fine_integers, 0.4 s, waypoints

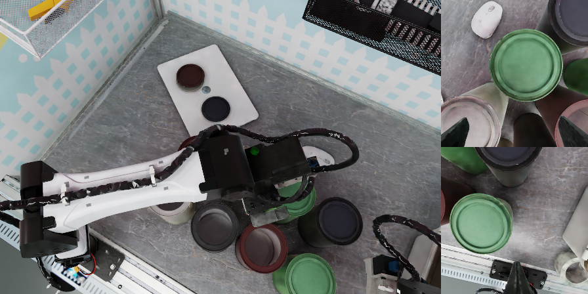R 177 -244 208, 24 7 -97, 27 -96 -1, 0. L 307 -20 182, 28 -28 -92, -72 -69 -1, 99. Camera 135 5 762, 33 17 -93, 48 -88 2
17727,-24449,20770,-30480,-4245,-3862,0,30743,-1997,18248,27052,-11571,5555,9871

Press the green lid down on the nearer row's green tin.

19031,-18711,19952,-29429,-8205,-3556,0,37730,8176,19687,28307,-8186,6645,9975
